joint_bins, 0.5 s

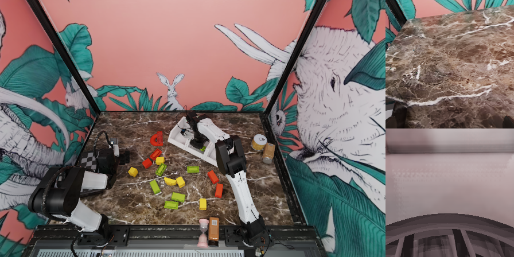R joints 26 138 119 -65 7 -34, 448 -110 35, 12 -8 -99, 85 -51 14, 30. L joints -1 92 22 45 -13 7, 386 336 81, 88 21 -42, 14 -97 -20, 91. Camera -118 -61 887, 63 -1 -77, 0 -100 1

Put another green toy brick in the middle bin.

128 131 126 130 128 128 114 128 128 128 128 128 128 255
